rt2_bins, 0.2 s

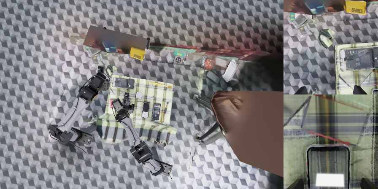R 338 58 15, 33 4 -94, 20 -98 2, 75. L 437 244 190, 46 8 -89, 16 -99 -1, 60. Camera 380 -46 1331, 5 2 -100, 35 -94 0

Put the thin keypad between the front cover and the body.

0 128 128 134 128 127 128 44 128 128 128 128 128 128 88
